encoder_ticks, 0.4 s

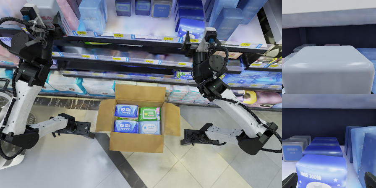R joints 44 68 71 12 43 -10, 338 -237 495, 98 0 18, 0 -100 1, 93. L joints -15 61 79 -5 -19 7, 336 363 548, 97 6 21, 7 -100 -4, 71. Camera -149 -21 966, 39 1 -92, 7 -100 2
2544,2827,2854,2183,2532,1929,93,1873,2746,2952,1990,1835,2124,71

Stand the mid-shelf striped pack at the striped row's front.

2544,2827,2854,2183,2532,1929,94,2087,2695,2933,2005,2078,2041,60
